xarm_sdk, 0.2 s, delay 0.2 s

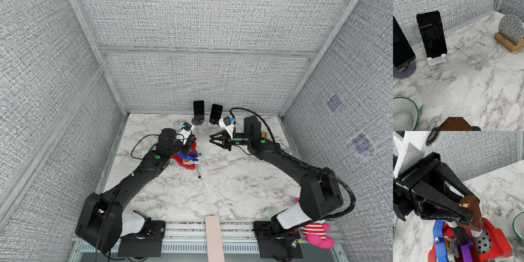R 339 -8 261, 15 96 -22, 94 -21 -26, 24. L 358 88 238, 69 -61 -38, -66 -75 0, 22. Camera -100 82 882, 62 -2 -79, 0 -100 2
right.set_servo_cartesian([339.0, -7.6, 261.5, -130.0, -70.0, 29.3])
right.set_gripper_position(204)
left.set_servo_cartesian([357.9, 87.9, 238.4, -179.7, -67.6, -41.9])
left.set_gripper_position(192)

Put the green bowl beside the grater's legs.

right.set_servo_cartesian([339.0, -7.6, 261.5, -129.8, -69.9, 29.2])
right.set_gripper_position(205)
left.set_servo_cartesian([355.4, 89.7, 242.7, -179.7, -67.6, -41.9])
left.set_gripper_position(322)
